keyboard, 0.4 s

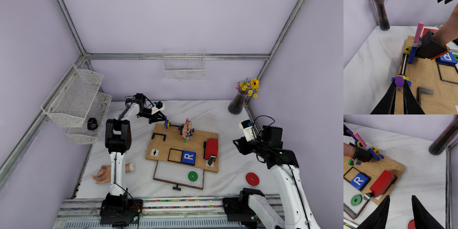R 347 665 379, -24 70 67, 94 0 33, 41. L -39 749 585, 90 44 2, 3 -2 -100, 15. Camera 883, 1 77 63, 100 -1 0

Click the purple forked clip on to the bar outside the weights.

L> x15
